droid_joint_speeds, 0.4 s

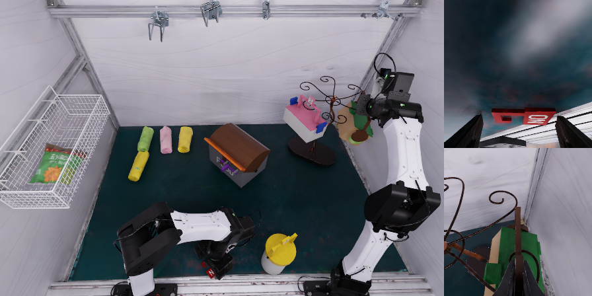R joints -16 110 125 -48 2 -2, 513 -456 349, 80 -26 -55, -28 -96 4, 9. L joints -64 103 59 -65 5 -15, 85 102 16, -21 24 -95, -75 -66 -1, 80. Camera -133 63 875, 65 -1 -76, -2 -100 0

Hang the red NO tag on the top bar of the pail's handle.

[0.00, 0.00, -0.01, 0.00, 0.00, 0.00, 1.00, -0.01, 0.01, 0.00, -0.01, 0.00, -0.01, 0.13]
